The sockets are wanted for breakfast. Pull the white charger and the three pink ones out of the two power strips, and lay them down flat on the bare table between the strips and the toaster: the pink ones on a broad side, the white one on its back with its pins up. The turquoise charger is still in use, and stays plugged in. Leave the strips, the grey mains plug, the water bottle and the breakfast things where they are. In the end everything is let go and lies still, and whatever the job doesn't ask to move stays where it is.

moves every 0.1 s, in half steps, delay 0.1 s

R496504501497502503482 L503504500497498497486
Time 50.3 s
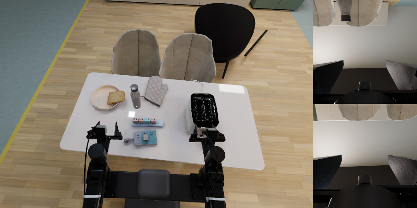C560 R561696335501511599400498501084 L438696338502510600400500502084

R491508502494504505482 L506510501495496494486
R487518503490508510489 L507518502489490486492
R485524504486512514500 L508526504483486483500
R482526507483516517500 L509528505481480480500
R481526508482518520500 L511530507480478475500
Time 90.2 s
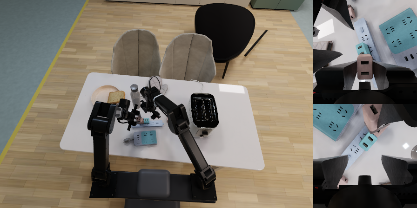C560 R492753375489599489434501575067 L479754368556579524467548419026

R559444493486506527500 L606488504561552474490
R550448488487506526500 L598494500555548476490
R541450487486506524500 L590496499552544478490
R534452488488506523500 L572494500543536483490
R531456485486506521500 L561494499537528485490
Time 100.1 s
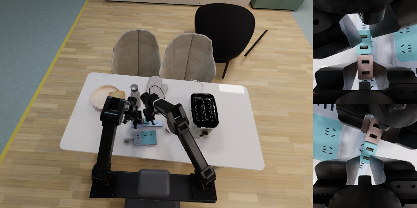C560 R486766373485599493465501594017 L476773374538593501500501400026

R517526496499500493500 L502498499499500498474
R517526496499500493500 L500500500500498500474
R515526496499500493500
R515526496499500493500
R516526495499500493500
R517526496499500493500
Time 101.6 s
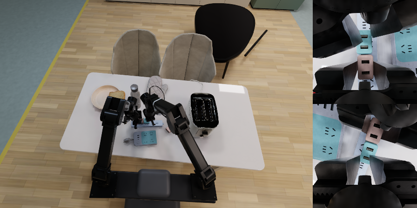C560 R486766373485599494465501594017 L476773374537593501501500400026

R516528492498500491500 L513480513502502493490
R518528490498500491500 L515474516502502490490
R519528492498500491500 L513466513502502490490
R519528492498500491500 L512458511504502492490
R519528492498500491500 L506448501503502495490
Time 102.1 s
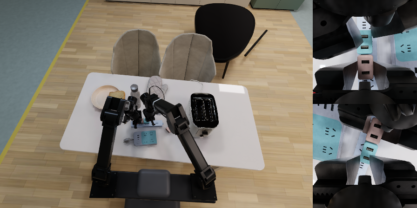C560 R485766373485599493465501594017 L475772373537593499502499400026

R518528493499500493500 L497442493503502497490
R518528493499500493500 L495470491
R518528493498500491500 L498490494
R518528493498500491500 L500496503
R518528493499502493500 L501496504
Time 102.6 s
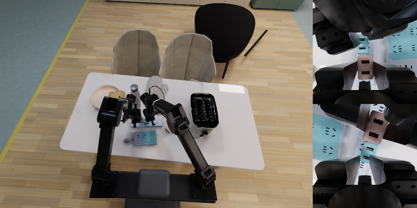C560 R486766373485599493465501594017 L475765372538593500502499400026

R518526493499502493500 L501494504
R518528493498500491500 L501494504
R518528493498500491500 L501496504
R518528493498500491500 L501498504
R518528493499500493500
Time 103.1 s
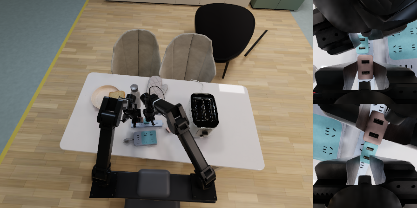C560 R486766373485599493465501594017 L475765372538593500501500400026

R518528493499500493500
R518528493499500493500
R518528493498500491500
R518526493498500491500
R507504497499500496500 L480482501
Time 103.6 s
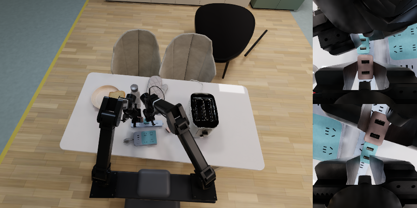C560 R486766373485599494465501594017 L475764373538592500501500400026

R499482498500500500500 L462464500501500502490
R513454503 L472456491522518505490
R526428507500498503500 L497460477543536509490
R526420507498476523540 L524474473557548510490
R524428498495456538540 L536480481563550511490
